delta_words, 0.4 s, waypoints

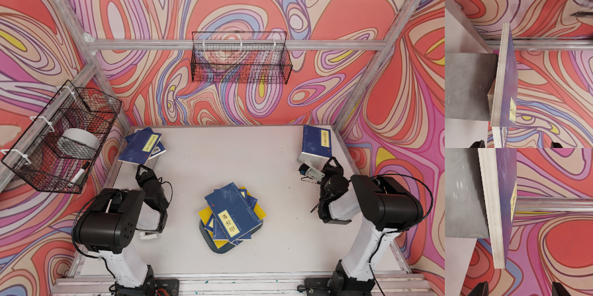R 455 689 487, 39 5 92, 1 -100 4, 46. L -315 675 437, -56 7 83, -5 -100 5, 48. Camera 798, 0 77 64, 100 0 0

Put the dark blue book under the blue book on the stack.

R right 0 tipaway 0 L right 1 down 5 away 5 tipnear 1 cw 1 open 1
